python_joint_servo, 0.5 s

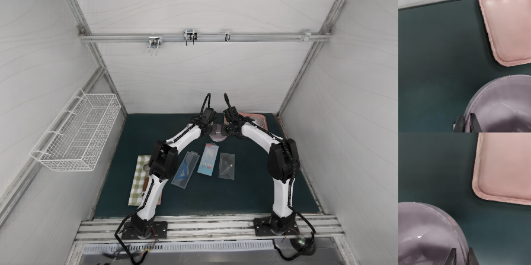R joints 24 118 99 -40 8 22, 491 -122 123, 53 7 -84, 0 -100 -9, 10. L joints -34 133 119 -35 -6 -14, 513 -24 123, 59 -28 -76, -33 -94 9, 6. Camera -136 63 877, 64 -2 -77, -2 -100 0
right.servo_j([0.420, 2.056, 1.730, -0.691, 0.145, 0.386])
right.gripper.move(0.010)
left.servo_j([-0.585, 2.320, 2.069, -0.610, -0.098, -0.251])
left.gripper.move(0.006)

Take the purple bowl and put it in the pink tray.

right.servo_j([0.420, 2.056, 1.730, -0.697, 0.163, 0.399])
right.gripper.move(0.003)
left.servo_j([-0.584, 2.318, 2.067, -0.610, -0.104, -0.251])
left.gripper.move(0.000)
